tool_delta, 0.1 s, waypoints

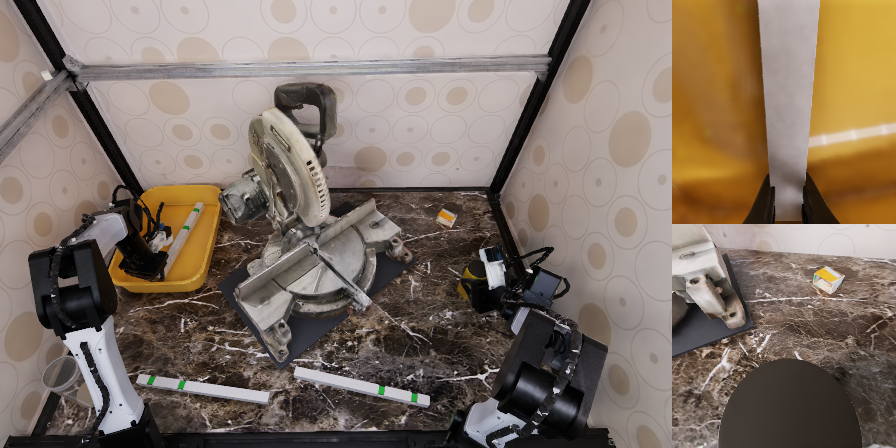R 327 793 483, -30 53 79, 95 8 31, 39. L -486 857 537, 1 100 4, 98 0 -19, 20. Camera 882, -1 77 64, 100 1 0

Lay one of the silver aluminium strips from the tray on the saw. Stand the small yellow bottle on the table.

R515518482490508497461 L500500500501500499480
